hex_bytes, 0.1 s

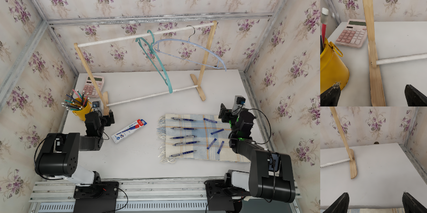R 336 773 495, 4 27 96, 100 5 -6, 78. L -337 835 506, -14 41 90, 99 6 13, 92. Camera 923, -2 84 54, 100 2 0

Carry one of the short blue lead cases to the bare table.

81381281E8D16C47694B0800800800800800800000
